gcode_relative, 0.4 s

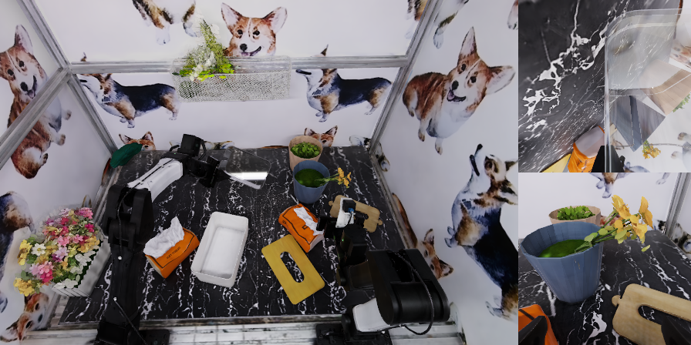R 346 -311 115, 98 -5 -21, -6 -100 -4, 93. L 516 59 105, 25 -71 -66, 63 -40 66, 3. Camera -128 -48 882, 65 -1 -76, -3 -100 -1

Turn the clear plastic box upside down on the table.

T2 G91 G1 X30.1 Y-7.9 Z3.5 A5.6 B-26.1 C-13.8 S0.0
